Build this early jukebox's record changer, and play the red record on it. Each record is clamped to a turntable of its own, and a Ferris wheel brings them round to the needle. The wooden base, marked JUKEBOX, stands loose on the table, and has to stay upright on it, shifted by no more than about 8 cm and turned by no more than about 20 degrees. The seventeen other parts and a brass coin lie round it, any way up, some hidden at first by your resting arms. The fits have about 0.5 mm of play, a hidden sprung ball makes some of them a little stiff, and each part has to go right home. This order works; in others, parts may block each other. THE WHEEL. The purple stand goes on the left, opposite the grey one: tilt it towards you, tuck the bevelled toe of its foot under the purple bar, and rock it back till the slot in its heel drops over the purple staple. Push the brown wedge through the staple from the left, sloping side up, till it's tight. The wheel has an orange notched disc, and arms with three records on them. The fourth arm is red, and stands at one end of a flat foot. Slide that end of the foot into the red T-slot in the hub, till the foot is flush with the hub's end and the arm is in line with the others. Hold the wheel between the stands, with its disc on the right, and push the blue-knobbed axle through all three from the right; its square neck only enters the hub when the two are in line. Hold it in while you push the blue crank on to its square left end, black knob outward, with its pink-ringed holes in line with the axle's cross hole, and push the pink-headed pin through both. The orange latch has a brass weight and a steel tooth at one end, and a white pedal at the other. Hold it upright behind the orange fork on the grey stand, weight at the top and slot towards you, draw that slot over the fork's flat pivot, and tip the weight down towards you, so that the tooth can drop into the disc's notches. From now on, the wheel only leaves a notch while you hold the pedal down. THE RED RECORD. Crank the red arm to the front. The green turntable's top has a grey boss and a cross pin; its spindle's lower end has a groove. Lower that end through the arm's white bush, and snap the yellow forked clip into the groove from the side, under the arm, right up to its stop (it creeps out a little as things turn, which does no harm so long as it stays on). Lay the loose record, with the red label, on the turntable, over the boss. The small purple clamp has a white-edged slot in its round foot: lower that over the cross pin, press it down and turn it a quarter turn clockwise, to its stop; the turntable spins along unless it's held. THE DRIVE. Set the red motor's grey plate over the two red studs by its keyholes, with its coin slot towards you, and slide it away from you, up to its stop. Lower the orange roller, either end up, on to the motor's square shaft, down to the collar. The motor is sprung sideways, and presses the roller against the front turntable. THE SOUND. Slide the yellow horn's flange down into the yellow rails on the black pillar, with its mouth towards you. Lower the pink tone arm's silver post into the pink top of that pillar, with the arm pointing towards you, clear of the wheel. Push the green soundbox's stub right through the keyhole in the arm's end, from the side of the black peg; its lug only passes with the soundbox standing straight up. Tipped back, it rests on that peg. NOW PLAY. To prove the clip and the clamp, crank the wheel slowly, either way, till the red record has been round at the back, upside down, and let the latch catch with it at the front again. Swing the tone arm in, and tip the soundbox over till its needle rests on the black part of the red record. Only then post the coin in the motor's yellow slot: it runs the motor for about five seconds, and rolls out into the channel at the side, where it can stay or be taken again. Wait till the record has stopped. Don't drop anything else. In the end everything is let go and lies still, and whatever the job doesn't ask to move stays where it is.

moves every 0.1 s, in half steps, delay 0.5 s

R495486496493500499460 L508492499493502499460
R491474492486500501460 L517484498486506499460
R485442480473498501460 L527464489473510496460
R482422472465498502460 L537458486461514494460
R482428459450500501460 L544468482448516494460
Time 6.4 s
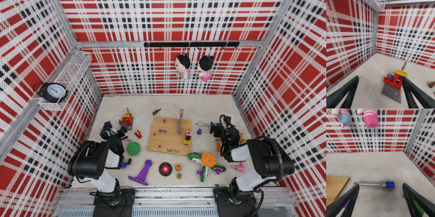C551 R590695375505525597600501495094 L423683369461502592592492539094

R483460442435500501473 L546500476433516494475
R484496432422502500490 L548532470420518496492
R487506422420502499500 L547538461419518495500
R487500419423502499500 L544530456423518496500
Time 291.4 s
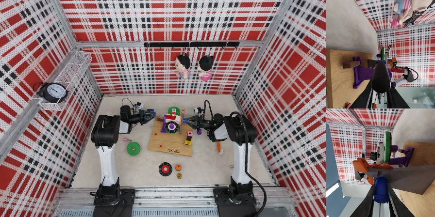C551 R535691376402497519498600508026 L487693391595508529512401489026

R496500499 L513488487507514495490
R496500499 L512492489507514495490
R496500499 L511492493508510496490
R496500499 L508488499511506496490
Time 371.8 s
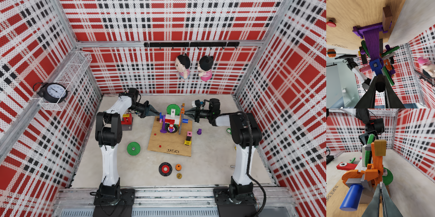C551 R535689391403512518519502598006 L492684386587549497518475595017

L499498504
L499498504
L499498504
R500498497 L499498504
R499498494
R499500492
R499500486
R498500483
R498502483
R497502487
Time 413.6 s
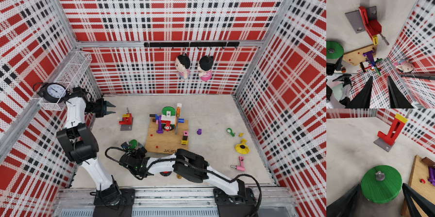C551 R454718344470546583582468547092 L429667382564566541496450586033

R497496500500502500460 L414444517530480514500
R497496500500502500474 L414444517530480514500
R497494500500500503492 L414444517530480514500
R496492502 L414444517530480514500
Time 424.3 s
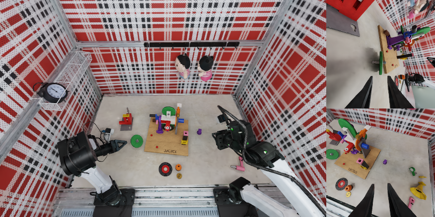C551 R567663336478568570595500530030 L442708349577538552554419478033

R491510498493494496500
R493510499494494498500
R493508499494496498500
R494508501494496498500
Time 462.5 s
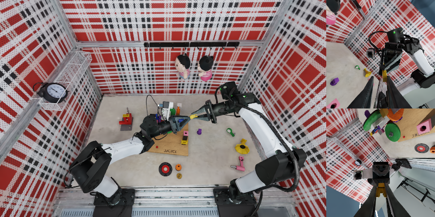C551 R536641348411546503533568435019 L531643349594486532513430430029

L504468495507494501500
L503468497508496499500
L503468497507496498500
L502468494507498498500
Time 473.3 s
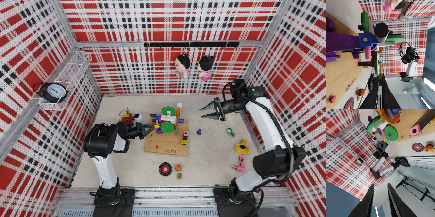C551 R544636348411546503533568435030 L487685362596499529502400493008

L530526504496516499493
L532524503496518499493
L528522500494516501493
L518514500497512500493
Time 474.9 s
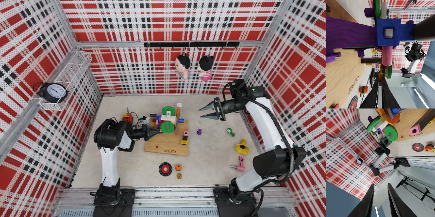C551 R544636348411546503533568435030 L495694361599500515500400497008

L503508503
L503504500
hold
hold
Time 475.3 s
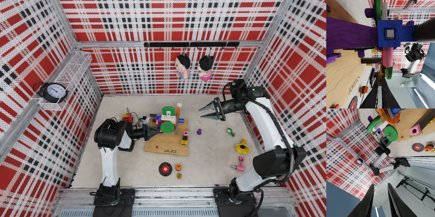C551 R544636348411546503533568435030 L495694362599500515500400498008

hold
hold
hold
L502500501
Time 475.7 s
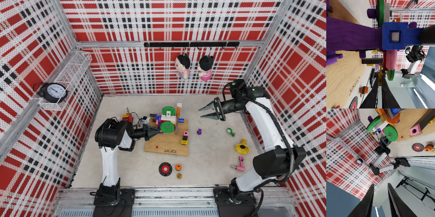C551 R544636348411546503533568435030 L495695362599500515500400499008

L506498499500502503493
L507498501
L510496500502504504493
L510490503506506505493
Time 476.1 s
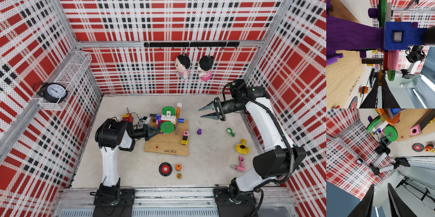C551 R544636348411546503533568435030 L495695362599501515501400500008

L510484503509506505493
L507480501510504503493
L504478495510504500493
L501480496511504499493
L501480496511504499493
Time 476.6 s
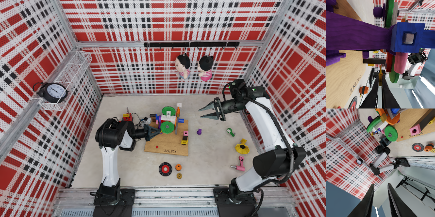C551 R544636348411546503533568435031 L497697362599503515502400504008

L501480496511504499493
L501480496511504499493
L501480496511502499493
L500484497508502499493
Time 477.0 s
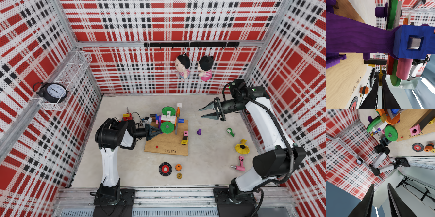C551 R544636348411546503533568435031 L497697363599505513504400505008

L501490498
hold
hold
hold
hold
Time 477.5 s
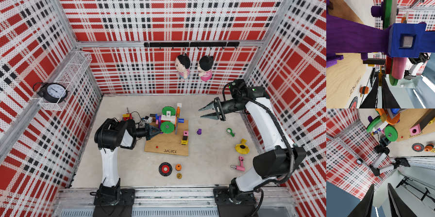C551 R544636348411546503533568435031 L498695363599504513504400501008

L500498500
L500496500
L502494501
L504494501
L507498501
L509500502
L509500505
L511500506
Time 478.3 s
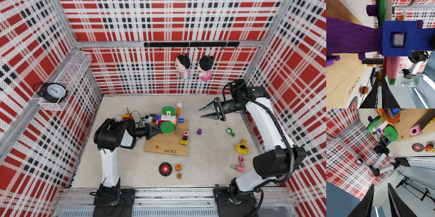C551 R544636348411546503533568435031 L498695363599503512504400499008

L511500506
L512502505
L512502505
L513502503
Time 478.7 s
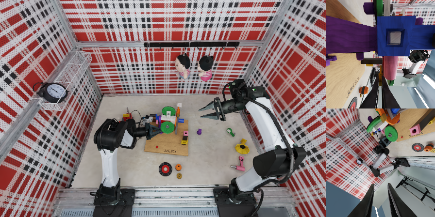C551 R544636348411546503533568435031 L499694362599503512504400499008

L513502503
L513502503
L510502503
L506502502
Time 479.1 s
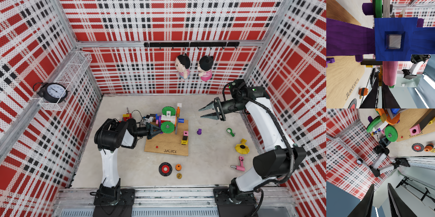C551 R544636348411546503533568435031 L500694363599503512504400499008

L503504503
L503504503
L503504503
L503504503
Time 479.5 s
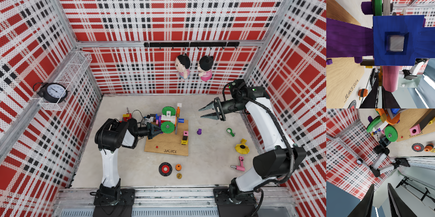C551 R544636348411546503533568435031 L501694363599504512504400499008

L503502503
L502502501
L500500500
L500500500500500500514
L500500500500500500510
L500500500500500500508
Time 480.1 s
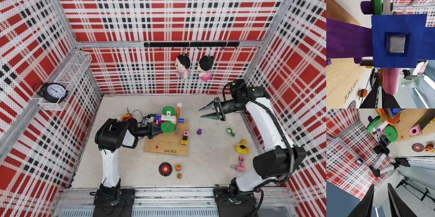C551 R544636348411546503533568435031 L501694363599504512504400499008

L494502501
L493504502
L493504502
L493504502
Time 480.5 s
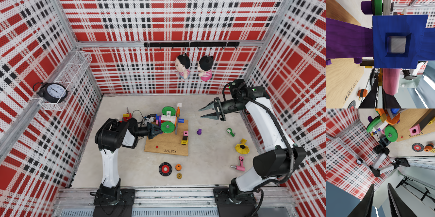C551 R544636348411546503533568435031 L501693363599504512504400499014

L494504501
L496504499
L498504499
L498504499
L498502499
L498502499
L498504499
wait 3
L481500498
L463500498
L448500501502500501500
L441494503505502504500
L457488514508504512500
L472482524512506517500
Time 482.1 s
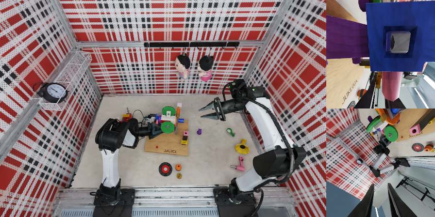C551 R544636348411546503533568435031 L502693363599504511504400499018

L487468523515510523500
L490466515512512526500
L489472491507512524500
L488478474501512521500
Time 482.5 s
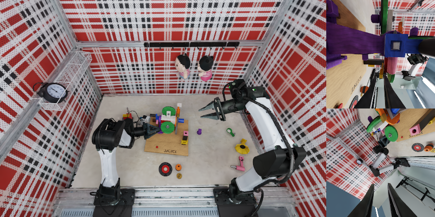C551 R544636348411546503533568435031 L493695365599505516505400502018

L488478467499512517500
L490468465501512514500
L491464467504512511500
L491462464504510508500
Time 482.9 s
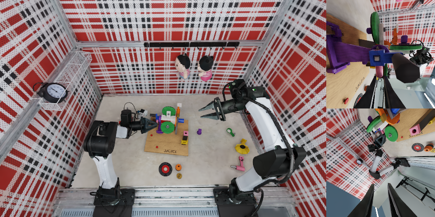C551 R544636348411546503533568435031 L490690370598515514516401494018

L492460465505510507540
L492456465505510507540
L493450468506510505540
L494448466506510505537
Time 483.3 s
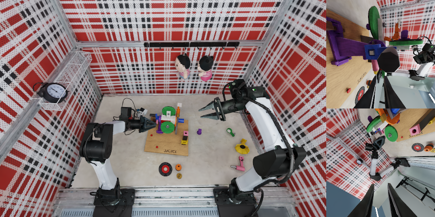C551 R544636348411546503533568435031 L489687367597524509525403493018

L500454459508510506527
L505460453508512509509
L518474447512514517500
L529488443514514527500
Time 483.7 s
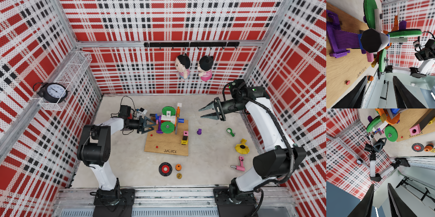C551 R544636348411546503533568435031 L488684363596528506528404493062

L542502436519516537500
L546514432522516542500
L544528428521516546500
L540536432522514549500
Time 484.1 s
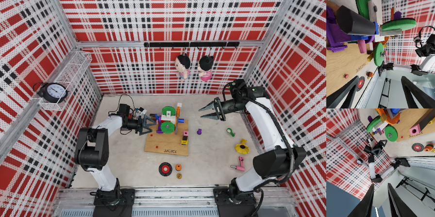C551 R544636348411546503533568435031 L487681358594533503533406489093

L539536437522512552500
L537536440524510553500
L536534441524508553500
L531536443524506553500
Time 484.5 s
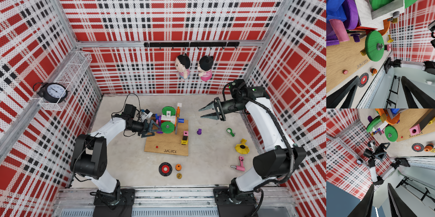C551 R544636348411546503533568435031 L494681350588548499546414478093

L529538443524504553500
L525538445524502553500
L518536447524504553500
L514534452525504552500
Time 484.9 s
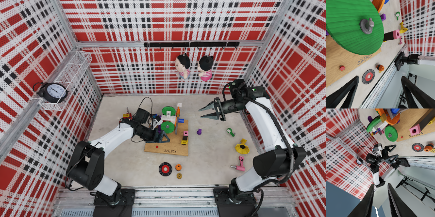C551 R544636348411546503533568435031 L502687339573568497562432462093

L496540461523512548500
L480546465523520545500
L462548471519524539500
L456546472518528535500
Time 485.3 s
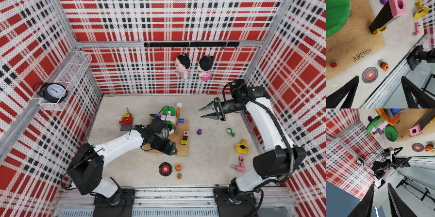C551 R544636348411546503533568435031 L510693328554584501573455448093

L455548470512528533500
L465532476508522525500
L472526480506520521500
L474524481505520519500
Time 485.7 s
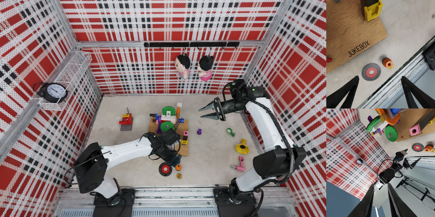C551 R544636348411546503533568435031 L512699320535593507575477438093

L474524478505520519500
L475524480503518518500
L475522480502516517500
L477520481503516515500
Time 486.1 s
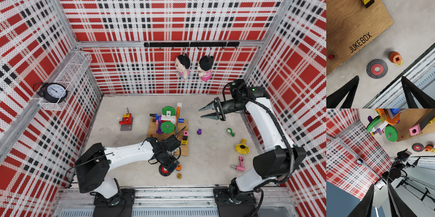C551 R544636348411546503533568435031 L507704317525596510570489429093

L478520479503516515500
L480518481501516514500
L485512487501512511500
L488508490501508508500
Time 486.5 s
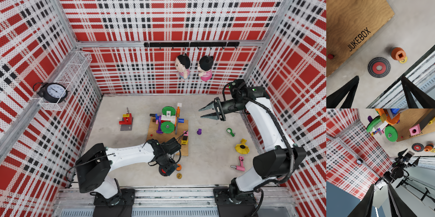C551 R544636348411546503533568435031 L505707315520597511565495424093

L489506491501506508500
L489506491499506507500
L490506490499506507500
L490506490499506507500
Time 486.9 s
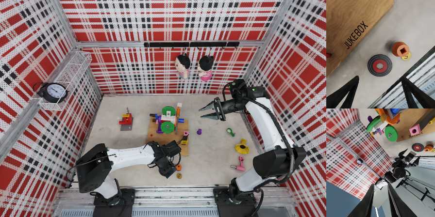C551 R544636348411546503533568435031 L503709313517598511562498421093

L490506490499506507500
L491504492498504506500
L491504495
L494502498
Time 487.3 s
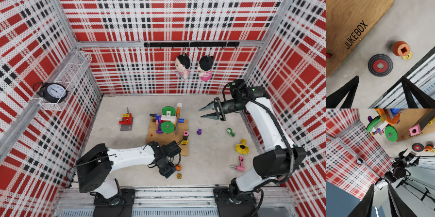C551 R544636348411546503533568435031 L503709314516598512561499421093

hold
hold
hold
hold
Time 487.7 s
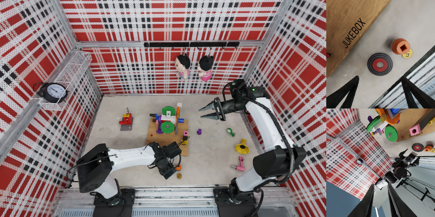C551 R544636348411546503533568435031 L502710312514598511559501419093

L503520505500494500500
L506534508500490500500
L510540510501488498500
L515536513504488495500
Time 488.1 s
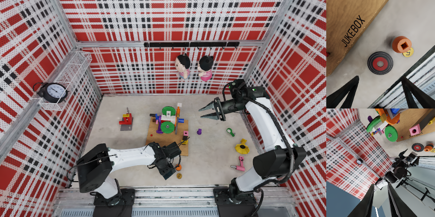C551 R544636348411546503533568435031 L502710312514599511558501419093

L519524515505488491500
L520520517505490491500
L517516514504490493500
L518514512504492493500
L515514513502492494500
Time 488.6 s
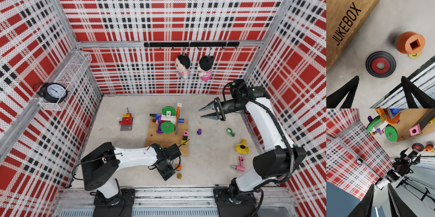C551 R544636348411546503533568435031 L501716312510599509560502420093

L514514511502494494500
L512514510502494494500
L511510509504494495500
L511504509504494495500
